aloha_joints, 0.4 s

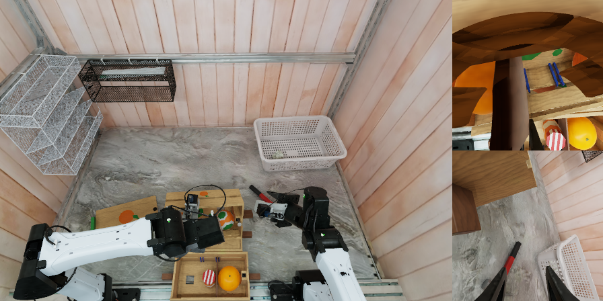R joints 2 41 28 -20 -32 -73, 253 -210 171, 69 55 -47, 66 -23 71, 43. L joints -76 88 79 -73 -25 -68, 142 33 172, 43 -3 -90, -11 -99 -2, 3. Camera -119 -62 882, 63 -1 -77, -2 -100 0
[-1.328, 1.538, 1.386, -1.266, -0.436, -1.181, 0.04, 0.031, 0.722, 0.483, -0.346, -0.553, -1.279, 0.46]

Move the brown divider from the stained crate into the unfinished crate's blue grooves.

[-1.328, 1.538, 1.386, -1.266, -0.439, -1.181, 0.00, 0.317, 0.557, 0.311, -0.160, -0.344, -1.404, 0.47]
